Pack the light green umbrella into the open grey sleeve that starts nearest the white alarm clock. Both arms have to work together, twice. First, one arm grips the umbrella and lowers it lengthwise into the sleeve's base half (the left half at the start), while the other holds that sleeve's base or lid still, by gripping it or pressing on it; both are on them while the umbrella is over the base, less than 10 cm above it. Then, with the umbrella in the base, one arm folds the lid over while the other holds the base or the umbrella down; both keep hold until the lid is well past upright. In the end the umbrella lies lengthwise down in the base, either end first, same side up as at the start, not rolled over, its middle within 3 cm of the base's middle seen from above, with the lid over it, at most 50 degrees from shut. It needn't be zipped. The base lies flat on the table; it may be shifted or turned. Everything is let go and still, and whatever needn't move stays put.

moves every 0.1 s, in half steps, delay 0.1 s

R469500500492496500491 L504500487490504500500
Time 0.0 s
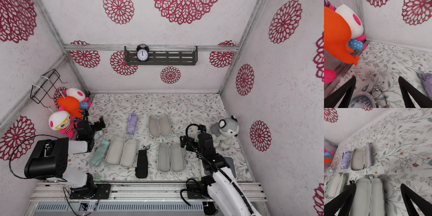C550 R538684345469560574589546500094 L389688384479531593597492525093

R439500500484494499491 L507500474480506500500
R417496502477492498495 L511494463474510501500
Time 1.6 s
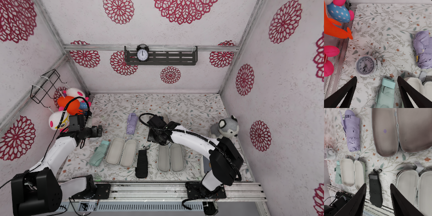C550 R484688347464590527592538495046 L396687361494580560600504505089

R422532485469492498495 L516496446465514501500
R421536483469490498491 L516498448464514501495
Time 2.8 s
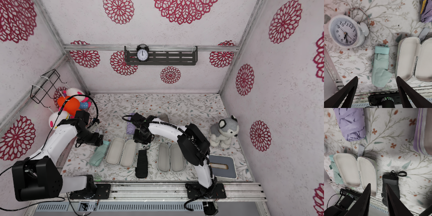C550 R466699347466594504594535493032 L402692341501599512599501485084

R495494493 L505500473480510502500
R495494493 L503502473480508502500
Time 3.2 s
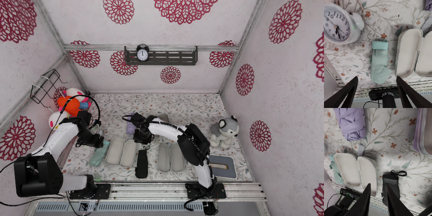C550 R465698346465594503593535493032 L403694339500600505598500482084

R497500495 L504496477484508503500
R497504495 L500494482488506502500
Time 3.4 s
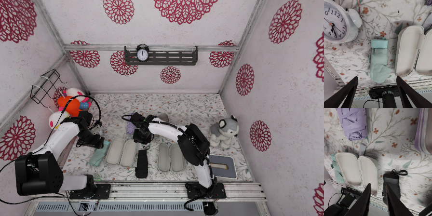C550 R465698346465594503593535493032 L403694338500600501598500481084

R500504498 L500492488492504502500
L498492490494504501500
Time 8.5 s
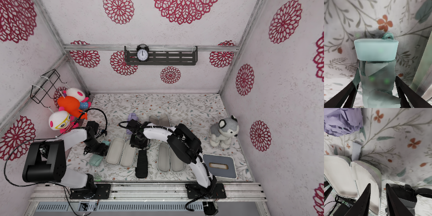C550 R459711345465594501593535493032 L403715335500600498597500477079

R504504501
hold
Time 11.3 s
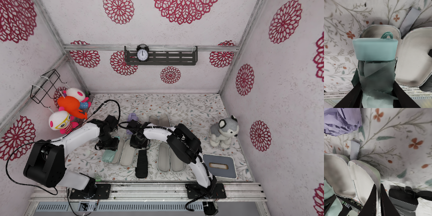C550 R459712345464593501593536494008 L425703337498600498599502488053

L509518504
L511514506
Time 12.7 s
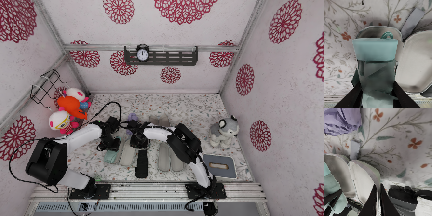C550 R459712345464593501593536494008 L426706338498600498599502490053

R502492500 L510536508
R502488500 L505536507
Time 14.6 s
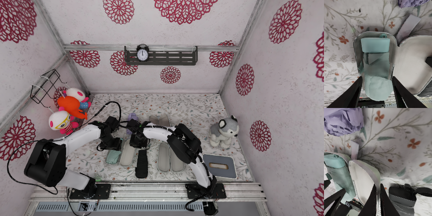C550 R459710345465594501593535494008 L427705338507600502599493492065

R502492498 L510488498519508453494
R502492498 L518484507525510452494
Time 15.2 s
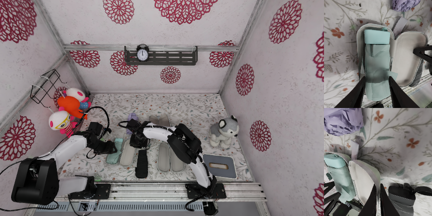C550 R459710345465594501594535494007 L426706335538591515592462493048

R498494500 L522486510525512462489
R496494501 L520496508520514476489
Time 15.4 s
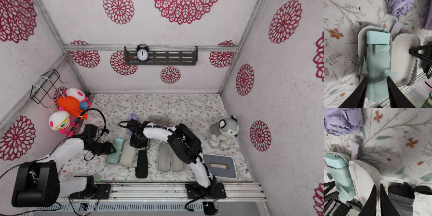C550 R459710345466594501594534494007 L426706336547587519588454492039

R496494501 L518500507514512487489
R494494501 L515502505510510490489
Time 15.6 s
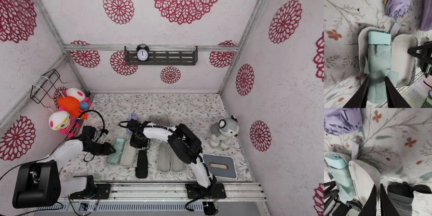C550 R460710345466594501594534493007 L426707336548586520588454490031

R492496502 L513504506509510492489
R490496502 L513504504507508493489
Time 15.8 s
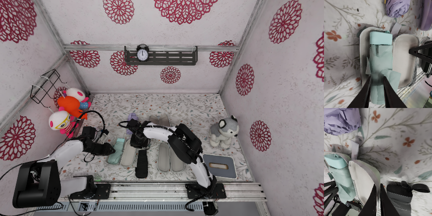C550 R460710344467594501594533493007 L426708336548586520588454489024

R490496502501500506500 L513506504506508491489
R489496504501500506500 L515510501506508491489
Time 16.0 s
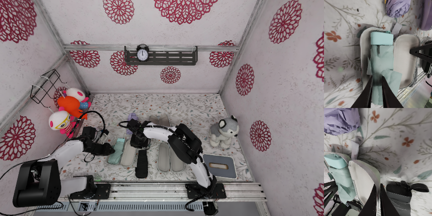C550 R461710344467595501594533493007 L425708336548585521588454488016

R489496504501500506500 L514514499504508491491
R488498502501500506500 L515512495502508491493
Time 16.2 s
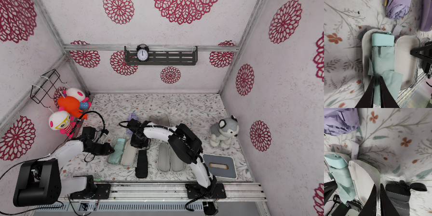C550 R461710345468595501594532493007 L425709337548585523588454488008

R488498502501498506500 L515512491500508492495
R486498503501498506500 L516510487498508492500
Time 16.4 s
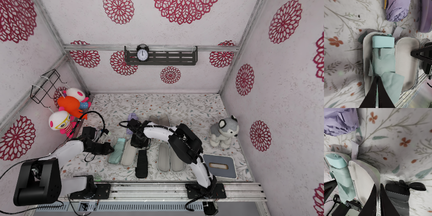C550 R461710345468595501594532493007 L425709338548584524588454487000

R486498503501498506500 L515510483496508493500
R486498503501498506500 L515510483495508493500
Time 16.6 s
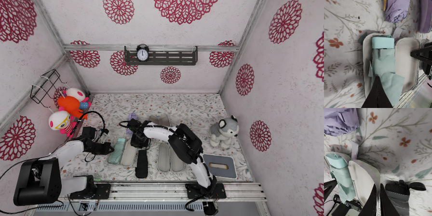C550 R461710345468595501594532493007 L425709338548584524587453487000

R486498503502498508500 L515510483495508493500
R484498503502498508500 L515510483495508493500
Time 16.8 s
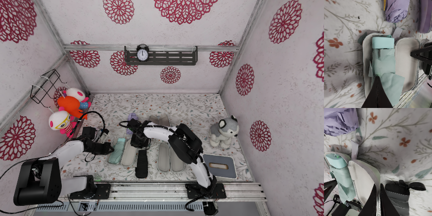C550 R461710345468595501594532493007 L426709338549584524587453487000

R486498503501498506500 L513508483495508495500
R486498503501498506500 L513508483497508495500
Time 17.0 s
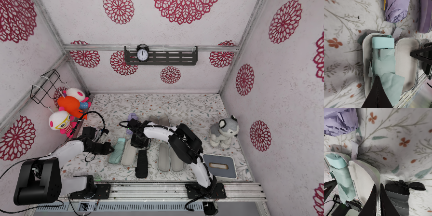C550 R461710345468595501594532493007 L426709338549584524587453487000

R486498503501498506500 L513508483497508495500
R486498503501498506500 L513508483495508495500
R486498503501498506500 L513508483495508495500
R486498503501498506500 L513508483495508495500
R487498505501498506508 L513488483495508495500
R487498505501498506500 L511466484495508495500
R487498505501498506500 L524464485497508495500
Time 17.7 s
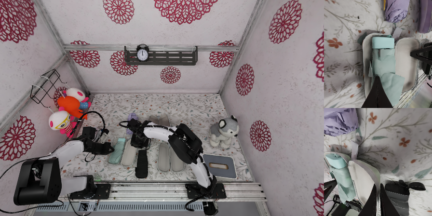C550 R461710345468595501594532493007 L426708338549584524587453487000

R487500505501500506500 L538468486499508494500
R487498505501500506500 L537490491501506494500
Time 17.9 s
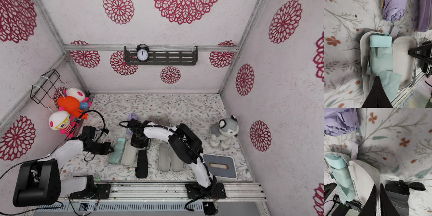C550 R461710345468595501594532493007 L428706336550584521587453485000

R489498504501500506500 L524506497
R488498502501500506500 L510522500
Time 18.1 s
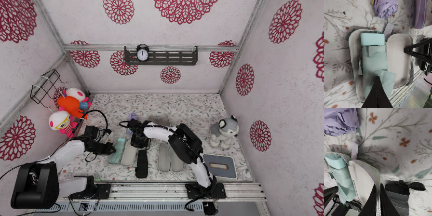C550 R461710345468595501594532493007 L430706336551584521586452484000

R489500504501500506500 L508532500
R493492504501502496500 L506528501
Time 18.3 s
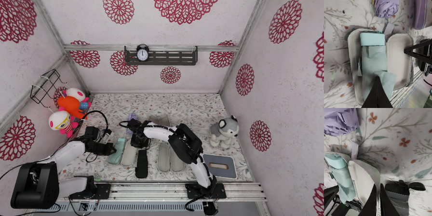C550 R461710345468595501594532493007 L431707336552583522586451484000

R496484503502504487500 L504524499
R496484503500504488500 L499520496
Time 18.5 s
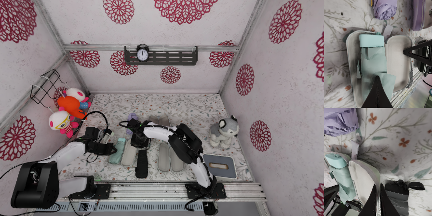C550 R461708345470595501595530493007 L432707337554581523584449483000

R496488499499504484500 L498520492497500505500
R495492497498504480500 L496522489495500507500
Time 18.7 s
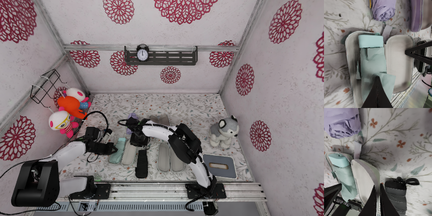C550 R461707345473596502596527493007 L432707338555581523584448483000

R495490497498504478500 L496522489493500507500
R497490496499504476500 L494522489493500507500
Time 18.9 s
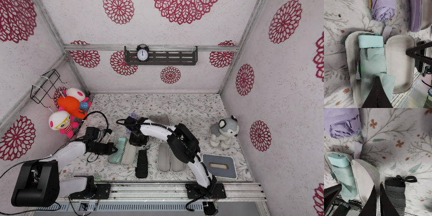C550 R461705345479598501598521492007 L432707338555581523584448483000

R497488496499504476500 L493522487495500507500
R497488496499502476500 L493522487493500507500
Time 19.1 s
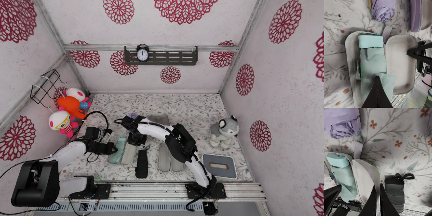C550 R461704346485599501599515493007 L432707338555581523584448483000

R499492496498504482500 L493522487493500507500
R501498496500504490500 L493522487493500507500
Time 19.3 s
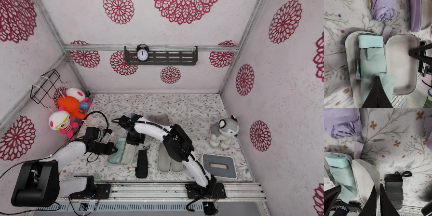C550 R460703346490600500599510493007 L432707338555581523584448483000

R501502496499504494500 L493522487495500507500
R499502494 L493522487493500507500
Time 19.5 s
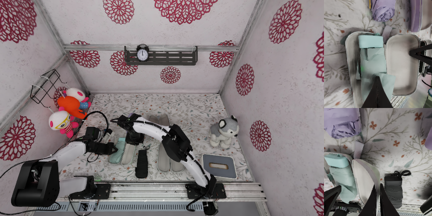C550 R460703346491600500599509493007 L432707338555580523584448483000

R497502496 L493522487493500507500
R497502496 L493522487493500507500
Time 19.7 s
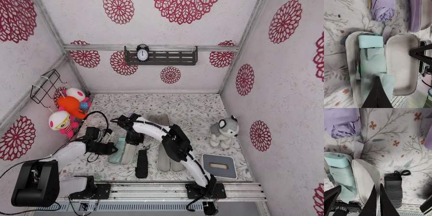C550 R460703346491600500599509493007 L432707338555580523584448483000

R497502496 L493522487493500507500
R497502495 L493522487493500507500
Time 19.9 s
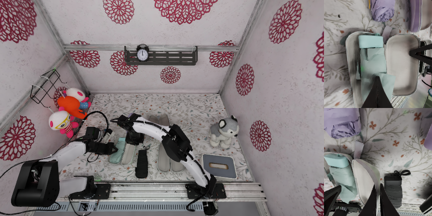C550 R461703346491600500599509493007 L432707338555580523584448483000

R497502496 L491522487493500507500
R497504496 L491522487493500507500
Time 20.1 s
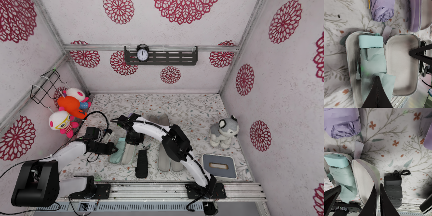C550 R461703345491600500599509492007 L432707338555580523584448483000

R497504496 L491522487493500507500
R497504496 L491522487493500507500
R495504497 L491522487493500507500
R495504497500502500538 L491522487493500507500
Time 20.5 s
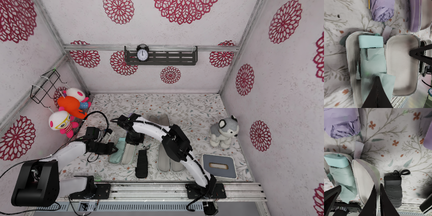C550 R461703345492600500599508492007 L432707338555580523584448483000

R495502497500502500538 L491522487493500507500
R497504496500502500521 L491522487493500507500
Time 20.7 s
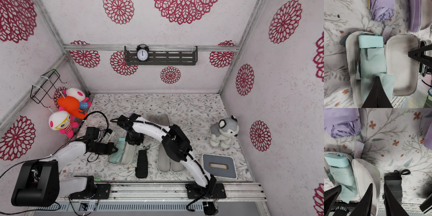C550 R460703345491600500599509492044 L432707338555580523584448483000

L491522487493500507500
R500504500 L491522487493500507500
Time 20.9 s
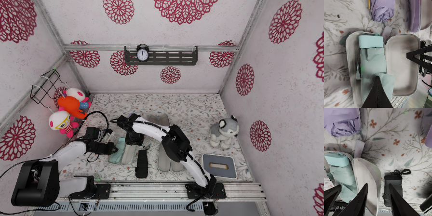C550 R460703345491600500599509493044 L432707338555580523584448483000

L491522485493500507500
R499492496502506508522 L491522487493500507500
R497482495502508518522 L491522485493500507500
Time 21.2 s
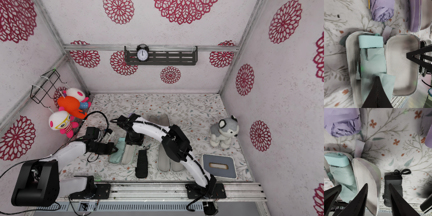C550 R460703345491600500599509492054 L432707338555580523584448483000

R499474494504506532526 L491522485493500507500
R494454499507504546515 L491522487493500507500
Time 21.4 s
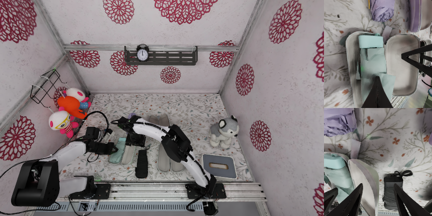C550 R462706343490600498599510490072 L432707338555580523584448483000

R483442507511502557510 L491522487493500507500
R478442521512502563500 L491522485493500507500
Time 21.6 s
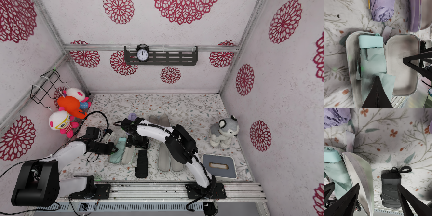C550 R463703341480598499598520490080 L432707338555580523584448483000

R476452525513502565500 L491522487493500507500
R474458523513502565500 L491522487493500507500
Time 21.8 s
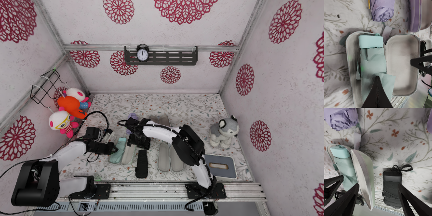C550 R464702341468595501594532489081 L432707338555580523584448483000

R472460522513500565500 L491522485493500507500
R467454521515498566500 L491522485493500507500
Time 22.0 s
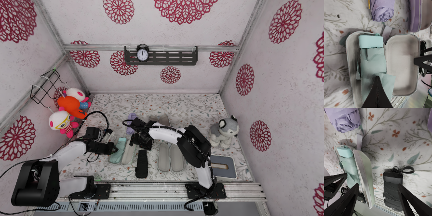C550 R465703341457590502590543489081 L432707338555580523584448483000

R468458523515500564500 L491522485493500507500
R470460522514500560500 L491522487493500507500
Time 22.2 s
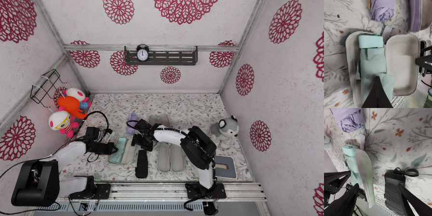C550 R464703341447584503584553489081 L432707338555580523584448483000

R470458522511500547500 L491522485493500507500
R468458523511500535500 L491522485493500507500
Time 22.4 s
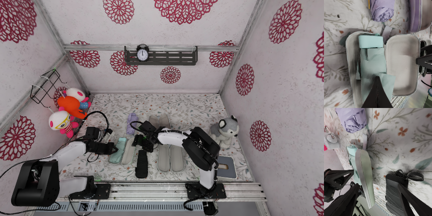C550 R464704341439579503578561488081 L432707338555580523584448483000

R465460521511500526500 L491522485493500507500
R473470516510500518500 L491522485493500507500
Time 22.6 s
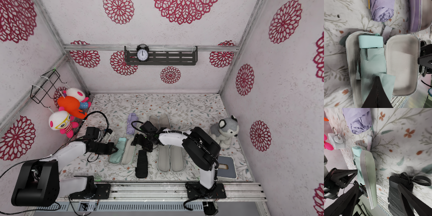C550 R462702342435576505575565490081 L432707338555580523584448483000

R482478512507500513500 L491522485493500507500
R487484509504500509500 L491522485493500507500
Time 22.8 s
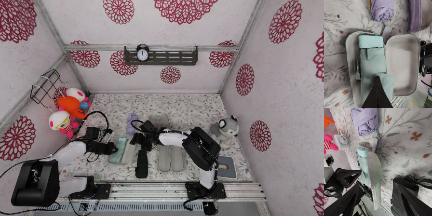C550 R461701343433574506574567490081 L432707338555580523584448483000

R492486510504500509500 L491522485493500507500
R491486508504500507500 L491522485493500507500
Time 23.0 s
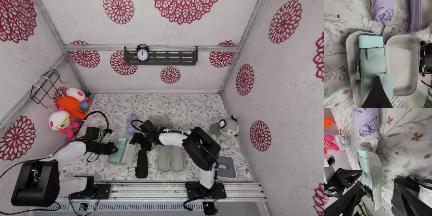C550 R460701343433574506573567490081 L432707338555580523584448483000

R491486508504500507500 L491522485493500507500
R491488508504500507500 L491522485493500507500
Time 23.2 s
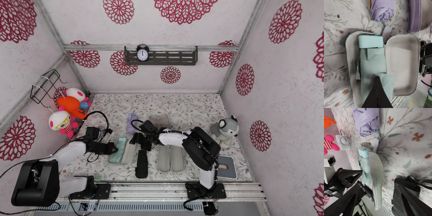C550 R460701343433574506573567490081 L432707338555580523584448483000

R493488507504500507500 L491522485493500507500
R493488507504500507500 L491522485493500507500
R493488507505498507500 L491522485493500507500
R493488507505498507500 L491522485493500507500
R493488507504498507500 L491522485493500507500
R493488507504498507500 L491522485493500507500
R493488507505498507500 L491524485493500507500
R493488505505498507500 L491522485493500507500
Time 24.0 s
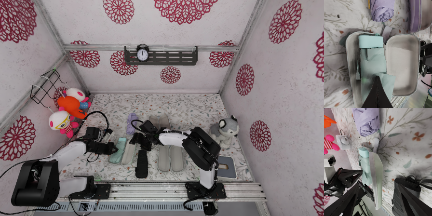C550 R460701343433574506573567490081 L432707338555580523584448483000

R493488507505498507500 L491522485493500507500
R478490511506500509500 L491522485493500507500
R460494514506500511500 L491522485493500507500
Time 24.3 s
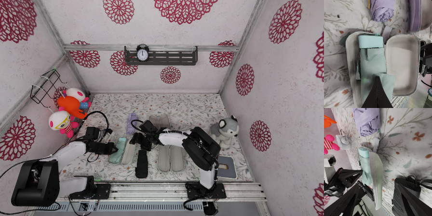C550 R460701343433574506573568490081 L432707338555580523584448483000

R448490516505500513495 L491524485493500507500
R440486518505500513495 L491522485493500507500
